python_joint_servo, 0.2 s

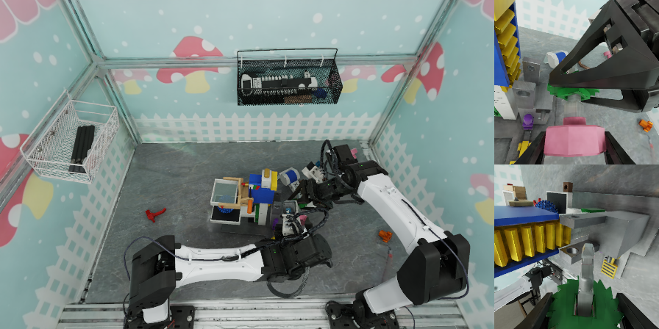R joints 14 87 77 -63 -41 20, 280 -117 212, 5 69 -72, 3 -72 -69, 62. L joints -79 101 76 -18 -52 -56, 219 -107 207, 86 -28 -43, -15 -94 31, 57. Camera -121 48 892, 63 -1 -77, -1 -100 0
right.servo_j([0.252, 1.519, 1.342, -1.093, -0.718, 0.355])
right.gripper.move(0.062)
left.servo_j([-1.380, 1.757, 1.322, -0.309, -0.910, -0.983])
left.gripper.move(0.057)

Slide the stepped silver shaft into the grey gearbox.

right.servo_j([0.259, 1.519, 1.344, -1.098, -0.718, 0.365])
right.gripper.move(0.021)
left.gripper.move(0.017)
